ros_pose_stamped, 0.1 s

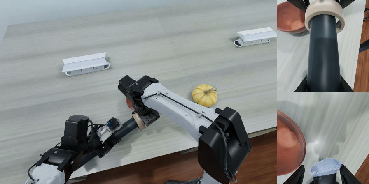R 324 -104 103, 5 -17 -98, -93 -36 2, 63. L 264 46 111, 25 -68 -69, -93 -36 1, 45. Camera 101 -12 701, 50 -12 -86, -23 -97 0
right_pose: {position: {x: 0.3236, y: -0.1039, z: 0.1032}, orientation: {x: 0.821, y: -0.563, z: 0.069, w: 0.057}}
right_gripper: {position: 0.0628}
left_pose: {position: {x: 0.2643, y: 0.0464, z: 0.1108}, orientation: {x: 0.760, y: -0.518, z: 0.320, w: 0.226}}
left_gripper: {position: 0.0452}

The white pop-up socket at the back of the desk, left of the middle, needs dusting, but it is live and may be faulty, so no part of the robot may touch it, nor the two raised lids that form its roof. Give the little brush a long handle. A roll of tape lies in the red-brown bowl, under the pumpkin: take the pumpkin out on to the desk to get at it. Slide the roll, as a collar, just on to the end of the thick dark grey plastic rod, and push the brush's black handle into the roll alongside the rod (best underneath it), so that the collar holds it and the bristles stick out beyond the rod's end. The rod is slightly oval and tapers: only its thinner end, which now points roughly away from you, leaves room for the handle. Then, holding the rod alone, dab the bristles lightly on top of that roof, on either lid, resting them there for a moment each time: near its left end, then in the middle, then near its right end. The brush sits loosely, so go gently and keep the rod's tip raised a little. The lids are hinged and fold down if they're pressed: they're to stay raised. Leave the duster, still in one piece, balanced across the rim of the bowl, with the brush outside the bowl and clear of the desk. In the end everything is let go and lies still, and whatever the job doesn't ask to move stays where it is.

right_pose: {position: {x: 0.3307, y: -0.1234, z: 0.1331}, orientation: {x: 0.820, y: -0.565, z: 0.084, w: 0.042}}
right_gripper: {position: 0.0639}
left_gripper: {position: 0.0000}
